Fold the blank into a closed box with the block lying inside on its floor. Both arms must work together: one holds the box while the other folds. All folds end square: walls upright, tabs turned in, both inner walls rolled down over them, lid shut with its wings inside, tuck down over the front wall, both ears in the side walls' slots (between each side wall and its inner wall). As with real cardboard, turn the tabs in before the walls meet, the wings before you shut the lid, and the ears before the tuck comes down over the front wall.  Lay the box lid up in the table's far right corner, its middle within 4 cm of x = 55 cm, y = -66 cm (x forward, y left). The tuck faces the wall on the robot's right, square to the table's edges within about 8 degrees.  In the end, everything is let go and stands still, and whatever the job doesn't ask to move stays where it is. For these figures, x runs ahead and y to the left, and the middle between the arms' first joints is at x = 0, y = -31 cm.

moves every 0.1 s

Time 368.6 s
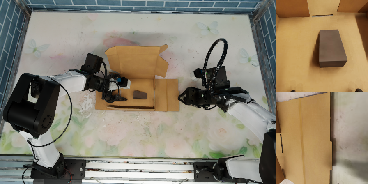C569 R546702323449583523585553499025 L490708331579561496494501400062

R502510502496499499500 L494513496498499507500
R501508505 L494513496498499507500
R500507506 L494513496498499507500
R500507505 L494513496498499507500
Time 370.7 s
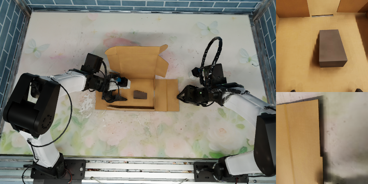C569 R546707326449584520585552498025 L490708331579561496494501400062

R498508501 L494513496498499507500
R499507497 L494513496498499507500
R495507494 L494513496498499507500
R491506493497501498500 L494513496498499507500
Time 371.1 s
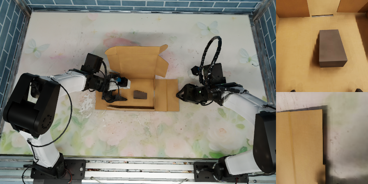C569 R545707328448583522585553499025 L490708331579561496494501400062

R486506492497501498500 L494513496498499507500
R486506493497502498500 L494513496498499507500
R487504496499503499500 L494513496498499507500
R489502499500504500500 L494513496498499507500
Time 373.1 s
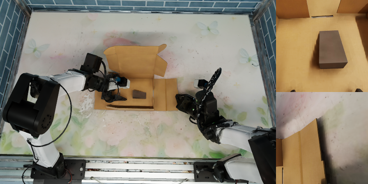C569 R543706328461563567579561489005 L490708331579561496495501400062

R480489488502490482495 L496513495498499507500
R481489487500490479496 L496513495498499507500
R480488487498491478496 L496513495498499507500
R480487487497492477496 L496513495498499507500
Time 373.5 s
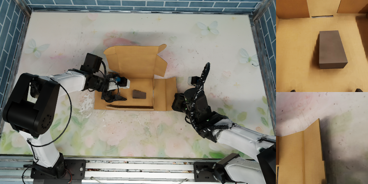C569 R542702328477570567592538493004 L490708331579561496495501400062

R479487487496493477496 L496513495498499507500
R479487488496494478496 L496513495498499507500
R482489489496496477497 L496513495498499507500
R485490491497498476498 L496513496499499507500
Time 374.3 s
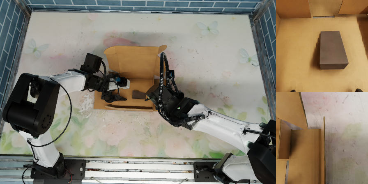C569 R530695327505577563600494499012 L490708331579561496495500400062

R486500499500500502528 L496513496498499507500
R495503500500502503514 L496513496499499507500
R496502501500502508517 L496513496499499507500
R493501502500502513510 L496513496498499507500
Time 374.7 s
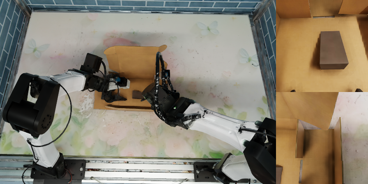C569 R526695327501578563600499501039 L490708331579561496495500400062

R493500502500502519518 L496513496498499507500
R495500501500503523513 L496513496499499507500
R495497502501503526515 L496513496499499507500
R492493503502502528509 L496513496498499507500
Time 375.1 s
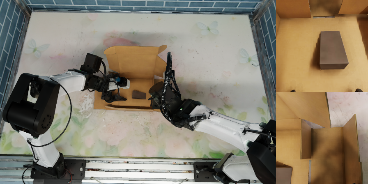C569 R525697328486578561598518499060 L490708331579561496495500400062

R491493503502502529511 L496513496498499507500
R491493503502501530507 L496513496498499507500
R493493502503501528508 L496513496498499507500
R494492502503501525505 L496513496499499507500
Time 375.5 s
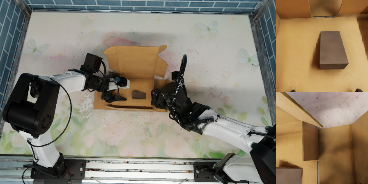C569 R524698328469573561591541497071 L490708331579561496495500400062

R489491501503501520500 L496513496499499507500
R485490502503501516500 L496513496499499507500
R483488500503501511500 L496513496499499507500
R485491498502502508500 L496513496498499507500
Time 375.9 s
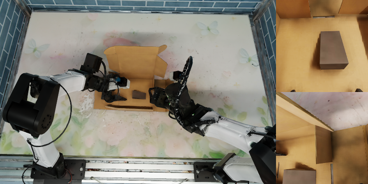C569 R521696329459567563585553498072 L490708331579561496495500400062

R485493495501501504500 L496513496498499507500
R484491496501502503500 L496513496499499507500
R484489500502503502500 L496513496499499507500
R484489501502504501500 L496513496498499507500
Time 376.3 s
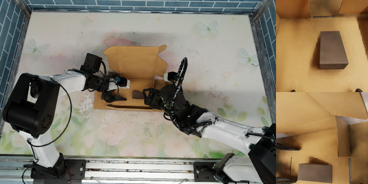C569 R515694327456565562583556500072 L490708331579561496495500400062

R492494501501504499500 L496513496498499507500
R498497501501505499500 L496513496498499507500
R508495501501505499500 L496513496499499507500
R513491501502505499500 L496513496499499507500
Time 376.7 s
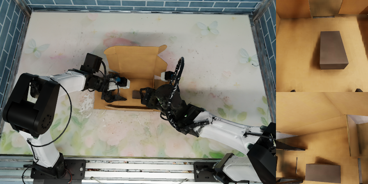C569 R512693327456565562582557500072 L490708331579561496495500400062

R516489504503505498495 L496513496498499507500
R517486506505506498495 L496513496498499507500
R518488508505506498500 L496513496498499507500
R517492507505505497500 L496513496498499507500
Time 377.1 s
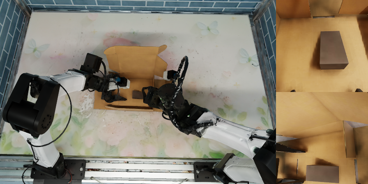C569 R514690328457564564582557499068 L490708331579561496495500400062

R517494507505505497495 L496513496498499507500
R517496506506505496495 L496513496499499507500
R518497506506505496500 L496513496499499507500
R518497505506505496500 L496513496499499507500
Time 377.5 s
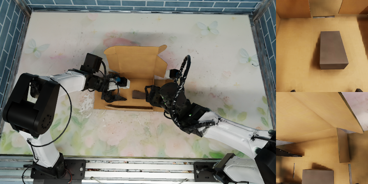C569 R517690329460564566584555498064 L490708331579561496495500400062

R515496505506505497500 L496513496498499507500
R511495504505504498500 L496513496498499507500
R509494503505503499500 L496513496498499507500
R509495503504503499500 L496513496498499507500
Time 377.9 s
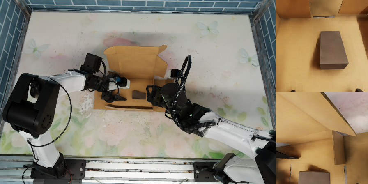C569 R518690329461564567585553498064 L490708331579561496495500400062

R509495502504503500500 L496513496499499507500
R509495502504503500500 L496513496499499507500
R507495502504503500500 L496513496498499507500
R504496503503502500500 L496513496498499507500
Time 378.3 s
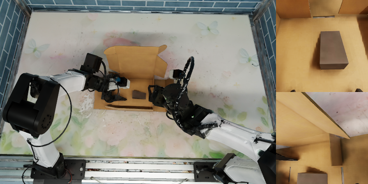C569 R519689330463562569585553498064 L490708331579561496495500400062

R502498502 L496513496499499507500
L496513496499499507500
L496513496498499507500
L496513496498499507500
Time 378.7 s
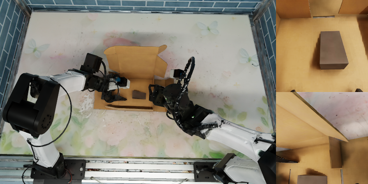C569 R520689330463561570585553498064 L490708331579561496495500400062

L496513496499499507500
R503503492496498499500 L496513496499499507500
R507505485492496499500 L496513496498499507500
R516508476486493498490 L496513496498499507500
R523512469480489497490 L496513496498499507500
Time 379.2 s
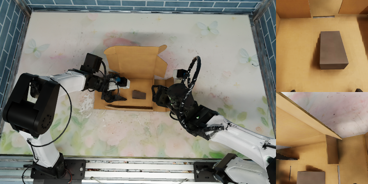C569 R523687328462563568584554497057 L490708331579561496495500400062

R532517469477486497488 L496513496499499507500
R537520470475484497493 L496513496498499507500
R527521473478485498500 L496513496498499507500
R522520476478483499495 L496513496499499507500
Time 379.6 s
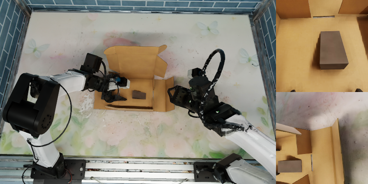C569 R537690325460574554586551493048 L490708331579561496495500400062

R518514480479482500495 L496513496499499507500
R512507486483485502500 L496513496498499507500
R503507496487487504500 L496513496498499507500
R494511498489487507500 L496513496498499507500
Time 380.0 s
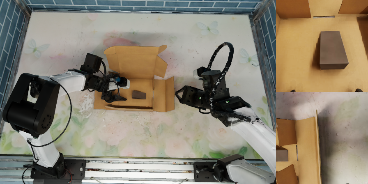C569 R544693324456580540586550493044 L490708331579561496495500400062

R492510500490489507500 L496513496499499507500
R494509500493492507495 L496513496499499507500
R493505499495493506495 L496513496498499507500
R494506499496494506500 L496513496498499507500
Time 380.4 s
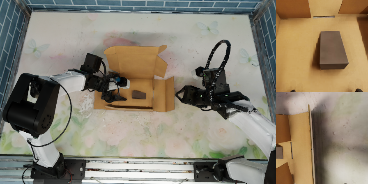C569 R545697324452581533585553495040 L490708331579561496495500400062

R495507500496495506500 L496513496499499507500
R495507500496495506500 L496513496499499507500
R495507499496495506500 L496513496498499507500
R496508498496495505500 L496513496498499507500
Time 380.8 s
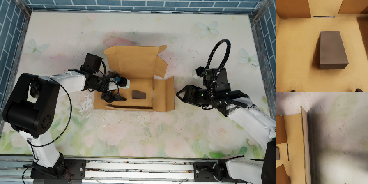C569 R546699326450580532584554495040 L490708331579561496495500400062

R495507498496496505500 L496513496498499507500
R494505497496496505500 L496513496499499507500
R493503496497496505500 L496513496498499507500
R493502495497497504500 L496513496498499507500
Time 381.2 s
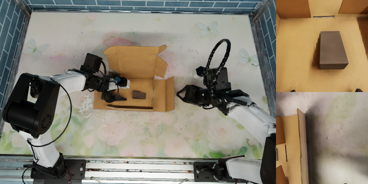C569 R546700326449580531583555496040 L490708331579561496495500400062

R493502495496497504500 L496513496498499507500
R493503494496497504500 L496513496499499507500
R494503494496498503500 L496513496499499507500
R496501496497498502500 L496513496498499507500
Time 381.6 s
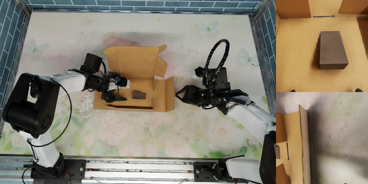C569 R545700326446579529582557497040 L490708331579561496495500400062

R498500497 L496513496498499507500
R499500498 L496513496499499507500
L496513496498499507500
L496513496498499507500
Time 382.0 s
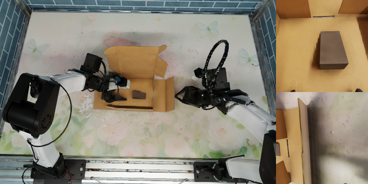C569 R544701324445579527581558496040 L490708331579561496495500400062

R500498502 L496513496498499507500
R500498502 L496513496499499507500
L496513496498499507500
L496513496498499507500
L496513496498499507500
R498496504504503500500 L496513496499499507500
R495491508508506500500 L496513496499499507500
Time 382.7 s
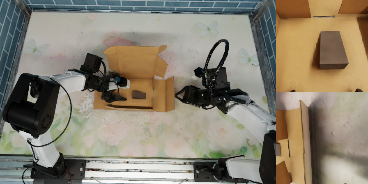C569 R544700325445579528581558496040 L490708331579561496495500400062

R492486510513511500494 L496513496498499507500
R489482509517514499494 L496513496498499507500
R488489510518515499492 L496513496498499507500
R489495514518516500495 L496513496498499507500
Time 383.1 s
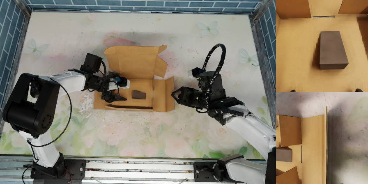C569 R540696325447575540582558499033 L490708331579561496495500400062

R490504517517517501493 L496513496498499507500
R490506517517517501495 L496513496498499507500
R492506514516516500487 L496513496499499507500
R494505510515515498490 L496513496499499507500
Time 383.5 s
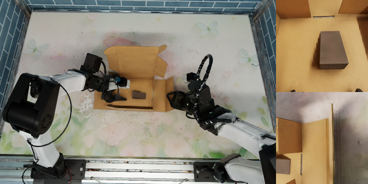C569 R534701326454570554583555499019 L490708331579561496495500400062

R501502506512512497478 L496513496498499507500
R505501502509510496483 L496513496498499507500
R506500502507508498494 L496513496498499507500
R499496500506505501500 L496513496498499507500
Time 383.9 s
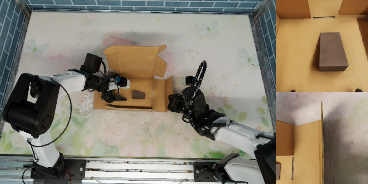C569 R535703326462570560587550497002 L490708331579561496495501400062

R501497499505504497500 L496513496498499507500
R502498497504504493500 L496513496498499507500
R503496496503503485498 L496513496498499507500
R504494494502503479498 L496513496498499507500
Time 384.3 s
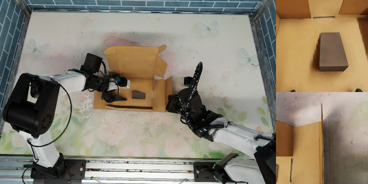C569 R534703326469571563591542497002 L490708331579561496495501400062

R503490494501502474498 L496513496498499507500
R502486495501502472498 L495513496498499507500
R499484496501501470498 L495513496498499507500
R497486497501500469498 L495513496498499507500
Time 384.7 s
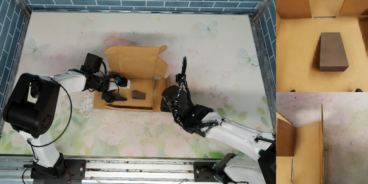C569 R532698325489577562598518496002 L490708331579561496494501400062

R494488498501500472498 L495513496498499507500
R492488499502500476498 L495513496498499507500
R490492501502500485519 L495513496498499507500
R488496503502500492519 L495513496498499507500
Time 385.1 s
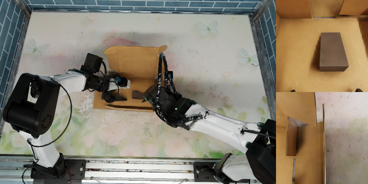C569 R529695326505579562600497497006 L490708331579561496494501400062

R490499504502500499528 L495513496498499507500
R497501505502502500514 L495513496498499507500
R497500504503502507517 L495513496498499507500
R493499505503502513510 L495513496498499507500
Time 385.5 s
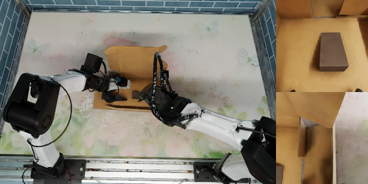C569 R525695326503579561600497499037 L490708331579561496494501400062

R492498506503503520519 L495513496498499507500
R493497505502503524514 L495513496498499507500
R494494506503503528515 L495513496498499507500
R492493505503503530508 L495513496498499507500
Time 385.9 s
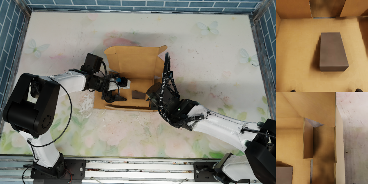C569 R524697327487578561599517498060 L490708331579561496494501400062

R488492507504503531511 L495513496498499507500
R483491509504502531507 L495513496498499507500
R487491508504502526508 L495513496498499507500
R494492505504502520505 L495513496498499507500
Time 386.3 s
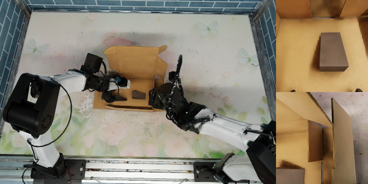C569 R522699328471574561592539497072 L490708331579561496494501400062

R500493502504502515500 L495513496498499507500
R503494501504502512500 L495513496498499507500
R505494501504502511500 L495513496498499507500
R506495501504503510500 L495513496498499507500
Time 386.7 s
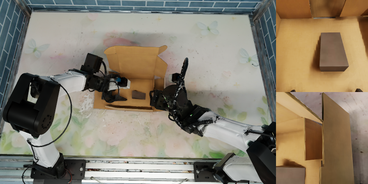C569 R523700327465571561588547497073 L490708331579561496494501400062

R506495500503503509500 L495513496498499507500
R504494501503503508500 L495513496498499507500
R503492502503503506500 L495513496498499507500
R502492503504503505500 L495513496498499507500
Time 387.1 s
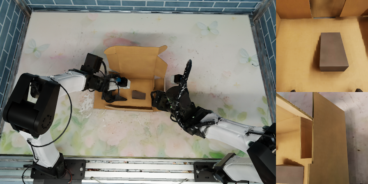C569 R523700327462569561587550497073 L490708331579561496494501400062

R502493503503503504500 L495513496498499507500
R503493502503503504500 L495513496498499507500
R503494502503503504500 L495513496498499507500
R503495502502502503500 L495513496498499507500
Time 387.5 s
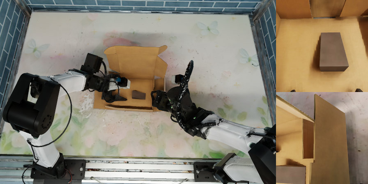C569 R524699327461567563585552497073 L490708331579561496494501400062

R502496502502502502500 L495513496498499507500
R501498502 L495513496498499507500
L495513496498499507500
L495513496498499507500
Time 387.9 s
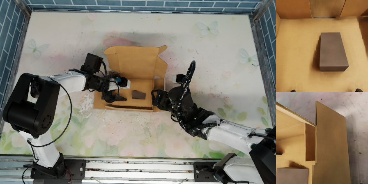C569 R524698327460566564584554497073 L490708331579561496494501400062

L495513496498499507500
R501501500 L495513496498499507500
R501501500 L495513496498499507500
L495513496498499507500
L495513496498499507500
L495513496498499507500
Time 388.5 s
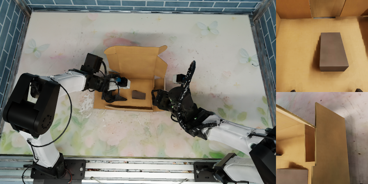C569 R524698328461566565584554497073 L490708331579561496494501400062

L495513496498499507500
L495513496498499507500
R494499499499501501500 L495513496498499507500
R486497499500502503500 L495513496498499507500
R481494498500502503500 L495513496498499507500
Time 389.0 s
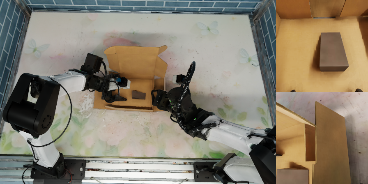C569 R523698327461565565584554495073 L490708331579561496494501400062

R477491498500501503500 L495513496498499507500
R477487501 L495513496498499507500
R476486501 L495513496498499507500
R475488500 L495513496498499507500
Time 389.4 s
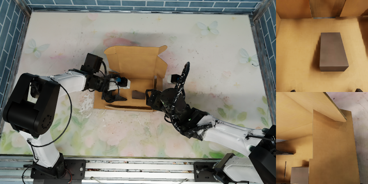C569 R517694327461564566583556496073 L490708331579561496494501400062

R476491500 L495513496498499507500
R483495500 L495513496498499507500
R488497500 L495513496498499507500
R497495500 L495513496498499507500
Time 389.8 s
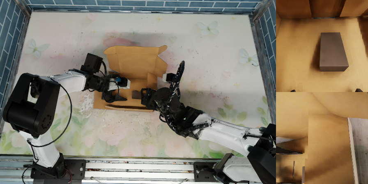C569 R513693327461564566583556495073 L490708331579561496494501400062

R502491500500501500500 L495513496498499507500
R506488502501501499494 L495513496498499507500
R508486505503502500494 L495513496498499507500
R508488507503502499500 L495513496498499507500
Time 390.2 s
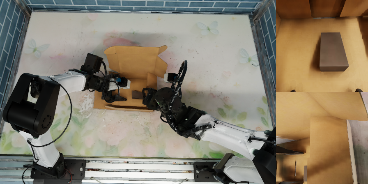C569 R514690326461563567583556495068 L490708331579561496494501400062

R508492507503502498500 L495513496498499507500
R509496506503501497500 L495513496498499507500
R509496505503501497500 L495513496498499507500
R510497506504501497500 L495513496498499507500
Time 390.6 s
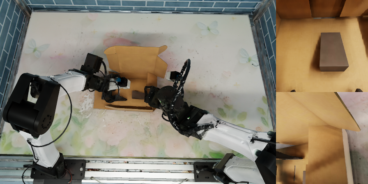C569 R516689328463562569583555494068 L490708331579561496494501400062

R511499505504502496500 L495513496498499507500
R508499503503501497500 L495513496498499507500
R504497503503500498500 L495513496498499507500
R502496503 L495513496498499507500
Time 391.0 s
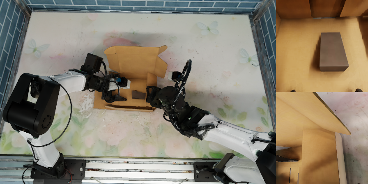C569 R518690328466562570584553494068 L490708331579561496494501400062

R502496503 L495513496498499507500
R502497502 L495513496498499507500
R501497502 L495513496498499507500
R501497502 L495513496498499507500
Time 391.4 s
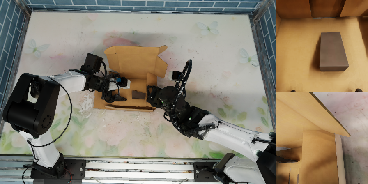C569 R519689329466562571585553495068 L490708331579561496494501400062

R500498502 L495513496498499507500
L495513496498499507500
L495513496498499507500
L495513496498499507500
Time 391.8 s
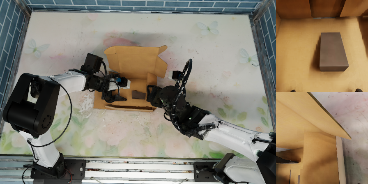C569 R519689329466561571585553495068 L490708331579561496494501400062

L495513496498499507500
L495513496498499507500
R503504500501501496495 L495513496498499507500
R505508501501501492495 L495513496498499507500
R506514502503502486493 L495513496498499507500
R507519502503502480495 L495513496498499507500
